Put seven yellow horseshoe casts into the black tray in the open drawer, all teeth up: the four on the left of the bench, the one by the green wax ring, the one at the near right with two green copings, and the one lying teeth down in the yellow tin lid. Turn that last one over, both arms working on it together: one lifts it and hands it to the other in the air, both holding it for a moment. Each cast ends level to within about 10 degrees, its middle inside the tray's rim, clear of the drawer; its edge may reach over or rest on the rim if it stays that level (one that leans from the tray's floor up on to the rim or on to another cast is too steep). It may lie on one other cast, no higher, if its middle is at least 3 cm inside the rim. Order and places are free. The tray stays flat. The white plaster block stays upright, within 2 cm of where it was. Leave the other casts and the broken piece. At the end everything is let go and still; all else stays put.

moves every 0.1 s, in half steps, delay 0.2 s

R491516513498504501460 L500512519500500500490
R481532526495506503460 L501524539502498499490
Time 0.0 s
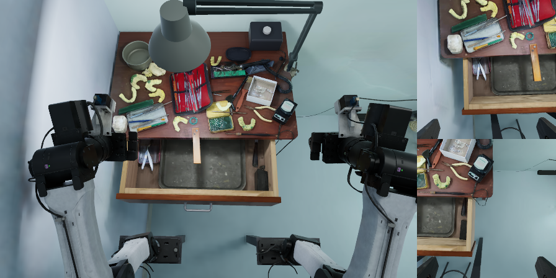C571 R578654301502588547600500497095 L443653301503588547600500493094

R472552541492510505461 L501538561503498501495
R466562552490514506482 L501548577504496500500
R473558550492518505491 L503542576506496499500
R473558550493520504500 L502538582509494499500
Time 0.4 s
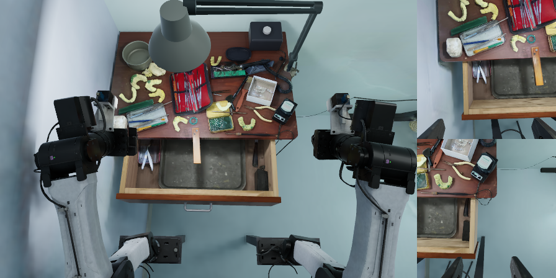C571 R573660306500590543600501496038 L443658308504588546600500493085

R474556552495522503500 L501536584511494498500
R469562555495522503500 L503542588511494498500
R479548542497518502500 L502532567509494499500
R479548542497518502500 L502532567509494499500
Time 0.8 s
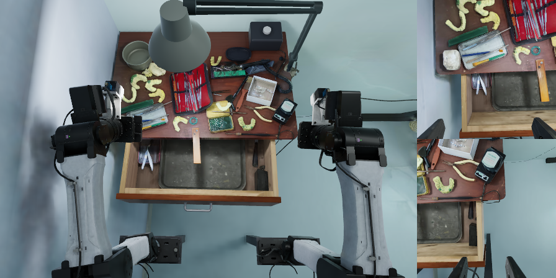C571 R568670313501592538599503489038 L443665319504587549600499494085

R475548544497520502500 L502532572510494501500
R466560552495520503500 L502542582509494499500
R475554539495516503500 L503538564506496499500
R477554538495518503500 L503538564507494500500
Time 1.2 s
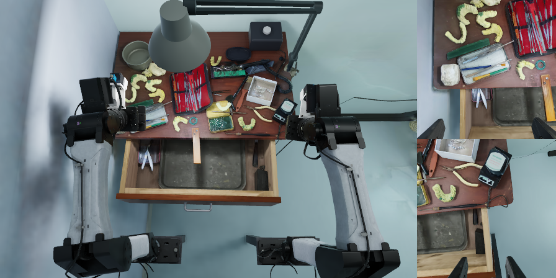C571 R563678320502593536598504483038 L443671330503586551600500495085

R475552539495518503500 L503536569509494499500
R466562547495520503500 L506542581511494498500
R474550538494516501500 L503538564508494497500
R475546539497516502500 L502534567509494499500
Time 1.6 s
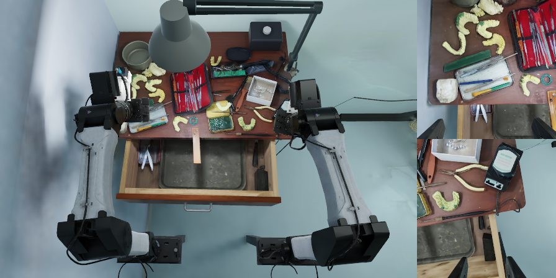C571 R559687326502595532597505476038 L443678339502585553600500497085

R474542545499518503500 L504530571512494500500
R466550555499518503500 L505540584512496500500
R471540544501516502500 L506530570512496500500
R473538540500516500500 L504522573514494500500
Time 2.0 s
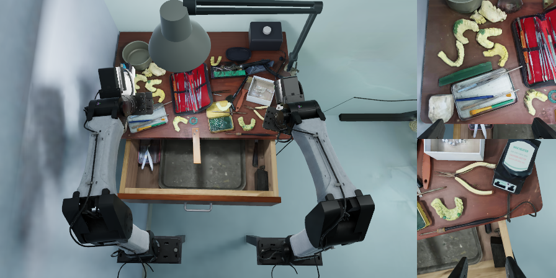C571 R554697332503596528595506470038 L444686348502584554600499498085

R475534539501516502500 L505514579516494499500
R472540546501516502500 L505522591517494501500
R479536534498512501500 L505522575513496499500
R480532529497512499500 L504526571513494499500
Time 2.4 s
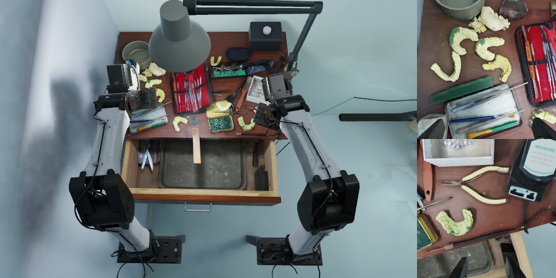C571 R550704338503596527593507464038 L444693358501582558600500499085

R482526528500512500500 L505524575516494499500
R478528533500512500500 L505526591519494500500
R483526522499510498500 L506520574514496500500
R485524521499508498500 L505524572513494499500
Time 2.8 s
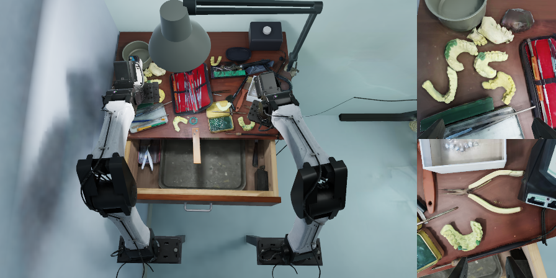C571 R547709342503597525591508460038 L444700367500579561600500501085

R489522516499508498500 L505522572513494499500
R488520519499508498500 L505522579516494499500
R492514514499506498500 L507526571514496500500
R495508508 L506524558512496500500
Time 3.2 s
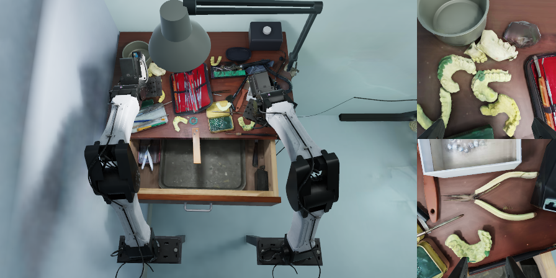C571 R544713345503597525590508457038 L444706377499577564600500502085

R498502504 L506514551512496500500
L504506545512496500500
L505502537511496498500
L506502532509496499500
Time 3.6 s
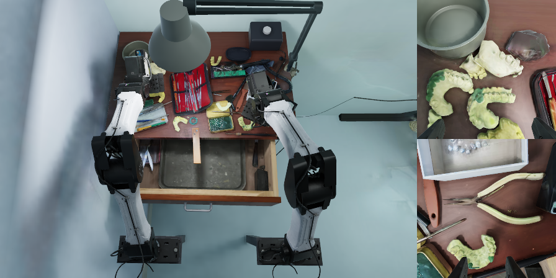C571 R544714345503597525589509456038 L444711383498575566600500503085

L505504530508496497500
L505506530508496497500
R502506496 L506508529506498499500
R502504496 L506508529506498499500
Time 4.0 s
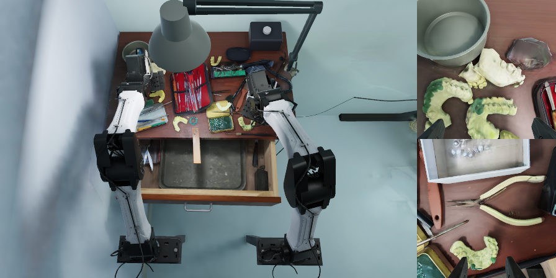C571 R543714346503597526589509456038 L444712386498573568600500504085

R502502496 L507504526506498499500
R502502496 L507502519506498499500
R502502496 L507498515
R502502496 L507498515
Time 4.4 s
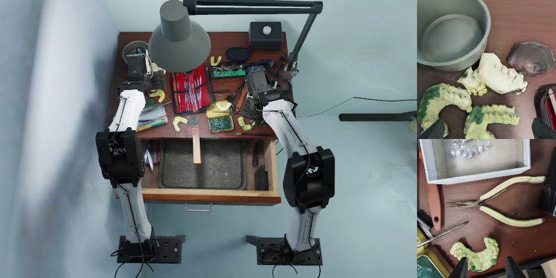C571 R544714346504597525589508455038 L444713388498573569600500504085

R502502496 L507500512
R502502496 L507500512
R501502497 L507500512
R501502497 L506500510
L506500510
L505500511
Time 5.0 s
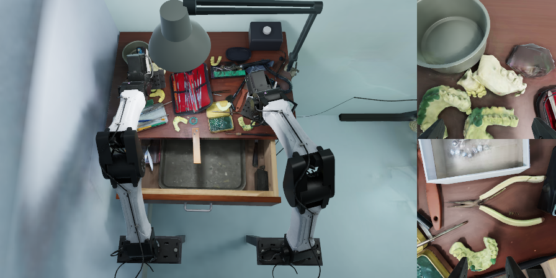C571 R544714346504597525589508455038 L444713388498572569600500504085

L506500510
L505502511
L506500510
L506502510
L506500510
L506502510
L506502510
L506502510
L506502510
L506502510
L505502508
L503500508
L500498504
L498496504
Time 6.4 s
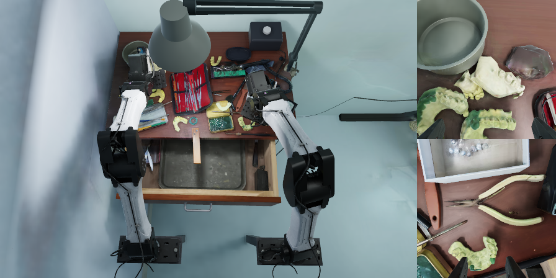C571 R544714346504597525589508455038 L445714389498572570600499504085

L498496504
L498496504
R501518497496496498500 L500518500497500502500
R501536497492492498500 L502542499494500501500
R500550496488488496500 L502562496491500501500
R500552496488484496500 L503566493488500500500
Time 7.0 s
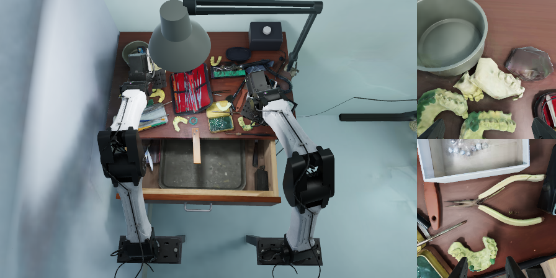C571 R544716346505597523589506456038 L445715390497572569600499505085

R497534499492486498500 L503548493491500501500
R497522499496490500500 L501536494494500501500
R498516501498494501500 L500526496496500500500
R497518499497496502500 L500526496
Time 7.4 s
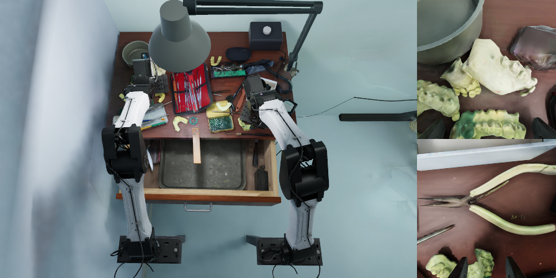C571 R544724344506598517592501460038 L446724389497576566600500504085

R497518499 L500528493494500501500
R499518498496496500500 L500534488493500500500
R499516498 L500540486490500499500
R497514499497496502500 L499544484488500500500
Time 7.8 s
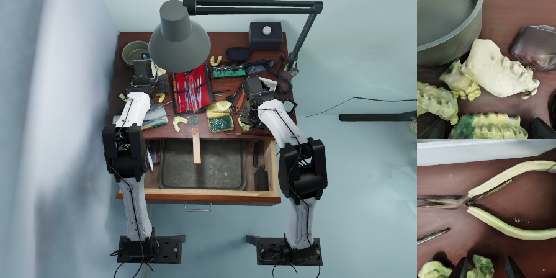C571 R544726344507599515592500460038 L446724390497574567600500505085

R497514499 L501546483487500499500
R499516498 L502552480486502500500
R499520494496498500500 L501556478485502498500
R499520494 L501556476485502498500
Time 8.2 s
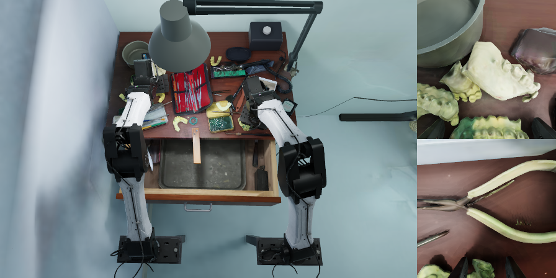C571 R544727344507599515592500461038 L446724390496574568600500505085

R499520494 L503556475483502499500
R499520494496498500462 L502556473482502497460
R499520494496498500462 L502554473482502497460
R500520493494498501483 L502556470482502497460
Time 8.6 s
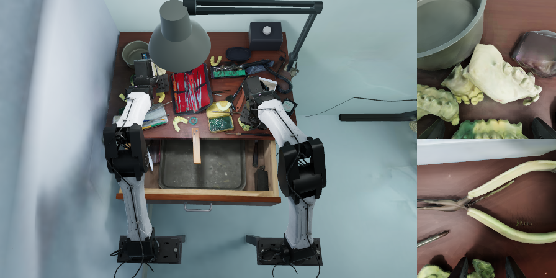C571 R544727345506599515592500461018 L445724391495573568600501506067

R501520490494498501483 L503570460475502497460
R501520490494498501483 L504566462476502496462
R501520490 L504562462477502498478
R501520490 L504562462477502498484
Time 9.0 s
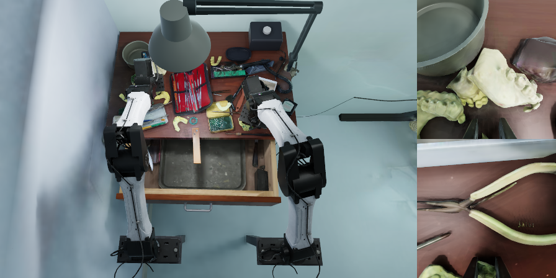C571 R544727345506599515592500461018 L445723392495572570600501505017

R501520490 L504562462477502498484
R499520491 L504562462477502498484
R499520491 L504562462477502498490
R499520491 L503562463477502498490
R499520491 L504558465479502497490
R499520491 L503556467479502497490
R499520491 L503556467479502497490
R499520491 L505558466479502497490
R499520491 L505556466479502497490
R499520491 L503556467479502497490
R498474501500498500490 L501528483490502499518
R497430511506498501490 L500500500500500500518
R490408492505484504490 L500500500500500500516
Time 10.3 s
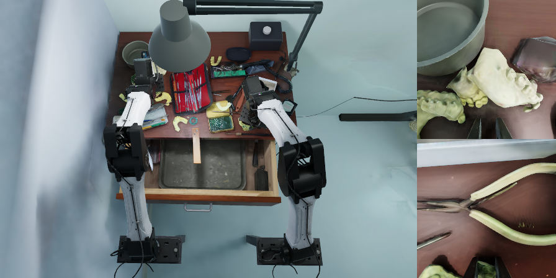C571 R544727345506599515592500461018 L445723392495572569600501505017

R485396472505472504490 L496498500
R476416439503460505490 L496478500
R467432424503452505490 L496456500
R458464418503446505490 L497438488494494499540
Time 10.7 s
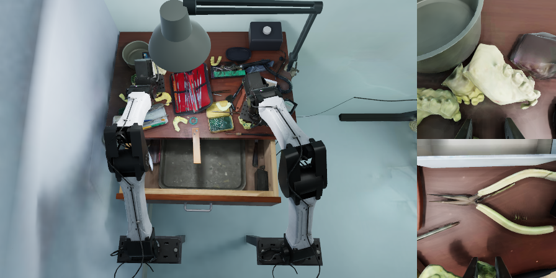C571 R543719343505599515595500469018 L446724392496573569600501505033

R454488427506444506490 L500422477488488496540
R453508437509444506490 L502420466482482495532
R453514447511444507490 L499416458482476495513
R462496477515460509490 L497416473492480495507
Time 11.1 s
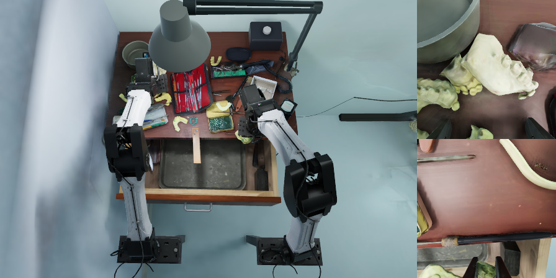C571 R538721327503599510600498495018 L447724388496580560600499507078

R461498482518460510490 L496416479496482498500
R459504481519458512490 L496414482498482497500
R465498482516464511490 L496414490503484498500
R462506477515460509490 L498414497506486499500
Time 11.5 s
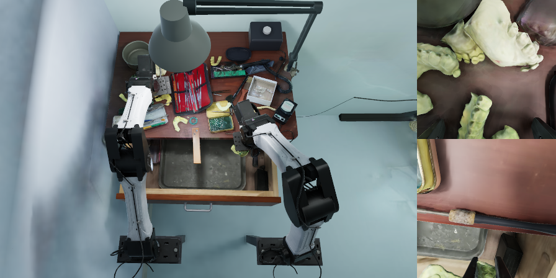C571 R534728320500599511599498516018 L448724381494588548599498516085

R457510480516458511490 L498414504509488499500
R464502485516466511490 L496414509513490501500
R459510481514462510490 L496414519517492501500
R456516483515458512490 L493418523521494503500
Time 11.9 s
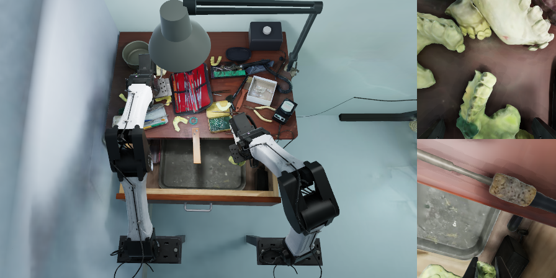C571 R530735312498599510594498534018 L448723377493591541598498521085

R461508487515464512490 L494414528523496502500
R459520483512462511490 L493414530524498504500
R458532486510460512490 L493414530524498504500
R463524490509468511490 L493414530524498504500
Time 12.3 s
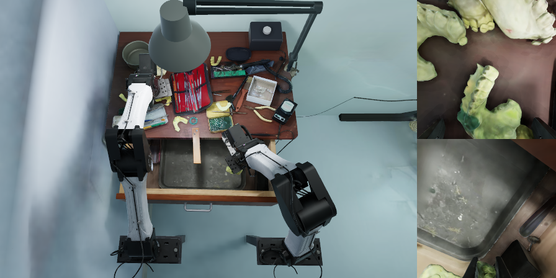C571 R527740307496599511587498549018 L448724376493592540598498522085

R465542489504466510490 L493414530524498504500
R462554493501466509490 L493414530524498504500
R466548495501470509490 L493414530524498504500
R466548495500472507490 L495416529523498502500
